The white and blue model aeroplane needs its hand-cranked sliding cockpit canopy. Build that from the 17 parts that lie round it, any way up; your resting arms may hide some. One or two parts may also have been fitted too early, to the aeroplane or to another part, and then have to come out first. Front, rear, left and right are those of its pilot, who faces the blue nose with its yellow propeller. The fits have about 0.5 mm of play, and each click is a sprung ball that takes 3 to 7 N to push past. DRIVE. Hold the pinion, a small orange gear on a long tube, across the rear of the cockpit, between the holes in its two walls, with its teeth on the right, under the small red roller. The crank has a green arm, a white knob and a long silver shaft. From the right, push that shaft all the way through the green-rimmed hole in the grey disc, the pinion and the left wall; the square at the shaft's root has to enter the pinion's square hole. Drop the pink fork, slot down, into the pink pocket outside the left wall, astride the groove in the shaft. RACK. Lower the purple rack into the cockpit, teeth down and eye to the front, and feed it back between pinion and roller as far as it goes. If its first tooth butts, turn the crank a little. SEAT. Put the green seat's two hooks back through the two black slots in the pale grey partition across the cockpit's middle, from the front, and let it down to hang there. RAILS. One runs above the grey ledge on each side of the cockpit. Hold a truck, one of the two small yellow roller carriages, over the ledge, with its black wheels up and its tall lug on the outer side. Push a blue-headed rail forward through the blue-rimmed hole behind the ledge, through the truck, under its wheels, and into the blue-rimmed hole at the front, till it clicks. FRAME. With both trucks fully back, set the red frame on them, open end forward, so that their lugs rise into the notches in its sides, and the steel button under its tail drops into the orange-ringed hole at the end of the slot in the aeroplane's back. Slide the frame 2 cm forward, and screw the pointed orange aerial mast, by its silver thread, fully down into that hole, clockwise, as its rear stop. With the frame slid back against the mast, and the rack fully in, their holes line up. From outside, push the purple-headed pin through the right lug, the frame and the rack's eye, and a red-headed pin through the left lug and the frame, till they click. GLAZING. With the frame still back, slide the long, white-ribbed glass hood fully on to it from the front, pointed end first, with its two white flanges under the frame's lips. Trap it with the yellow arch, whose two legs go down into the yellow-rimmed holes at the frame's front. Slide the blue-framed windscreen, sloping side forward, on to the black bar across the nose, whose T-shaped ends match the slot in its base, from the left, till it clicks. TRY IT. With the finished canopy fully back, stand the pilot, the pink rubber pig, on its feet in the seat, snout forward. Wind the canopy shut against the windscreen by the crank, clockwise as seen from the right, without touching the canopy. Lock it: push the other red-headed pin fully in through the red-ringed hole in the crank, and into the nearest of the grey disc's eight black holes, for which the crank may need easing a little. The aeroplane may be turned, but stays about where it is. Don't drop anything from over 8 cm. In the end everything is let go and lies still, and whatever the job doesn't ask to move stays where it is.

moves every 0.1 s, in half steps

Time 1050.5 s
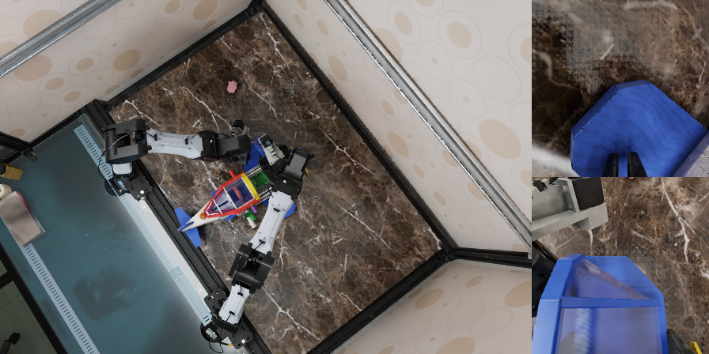C581 R508810320463570561585499553058 L490831319544590505589457484007

R513500468492504497490 L469566495496500519500
R513500468492504497490 L469566495496500519500
R514500466492504497490 L471566496496500519500
R516500464492504497490 L471566496496500519500
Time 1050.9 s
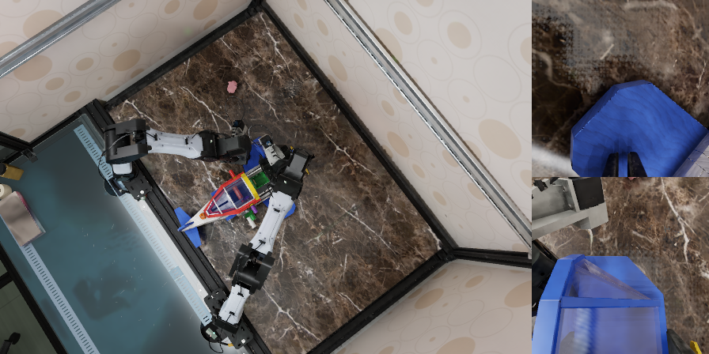C581 R508809319462570561584499554058 L490831319544590505589457484007

R517500463492504497490 L469566495496500519500
R518502461491504496490 L469566495496500519500
R516506464490504497490 L469566495496500519500
R516512467490504497490 L469566495496500519500
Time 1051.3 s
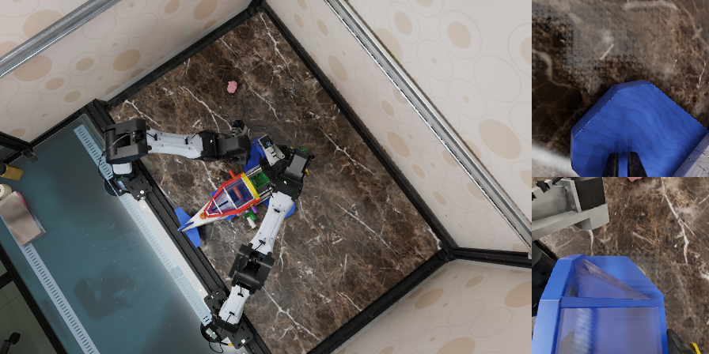C581 R508809319462569562584498554058 L490831319544590505589457484007

R516512467488506499490 L469566495496500519500
R516512467488506499490 L469566495496500519500
R516512467488506499490 L469566495496500519500
R516512467488506499490 L469566495496500519500
R516512467490506497490 L469566495496500519500
R515512469490506497490 L469566495496500519500
R515510472490506497490 L469566495496500519500
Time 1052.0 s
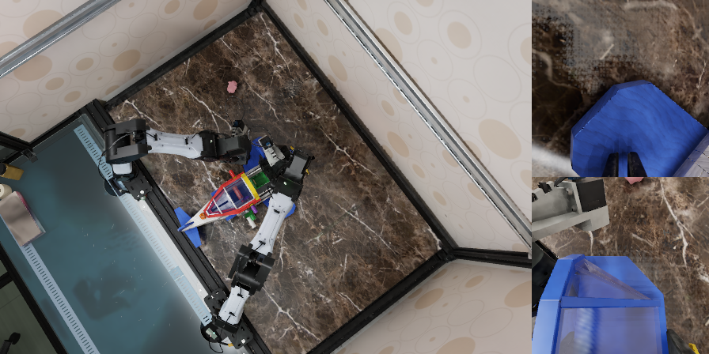C581 R508809319462568563584497554058 L490831319544590505589457484007

R500500500500500500490 L469566495496500519500
L469566495496500519500
L469566495496500519500
L469566495496500519500
R497502498 L469566495496500519500
R493500500500498500490 L469566495496500519500
R489500502 L469566495496500519500
R485500504502496501490 L469566495496500519500
R485500504 L469566495496500519500
R483500503 L469566495496500519500
R483500503 L469566495496500519500
R483500503 L469566495496500519500
R482500502 L469566495496500519500
R482500502 L469566495496500519500
R483500500 L469566495496500519500
R483500500 L469566495496500519500
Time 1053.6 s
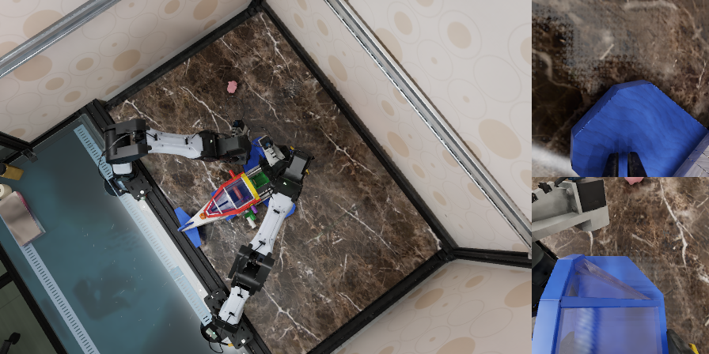C581 R508809319462568563584497554058 L490831319544590505589457484007

R484500498 L469566495496500519500
R484500498 L469566495496500519500
R484502498 L469566495496500519500
R484500498 L469566495496500519500
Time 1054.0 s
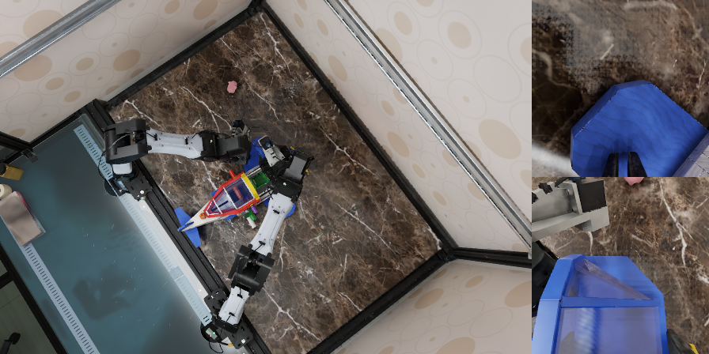C581 R508809319462568563584496554058 L490831319544590505589457484007

R484500498 L469566495496500519500
R484502498 L469566495496500519500
R484502498 L469566495496500519500
R484502498 L469566495496500519500
R484502498 L469566495496500519500
R484502498 L469566495496500519500
R484502498 L469566495496500519500
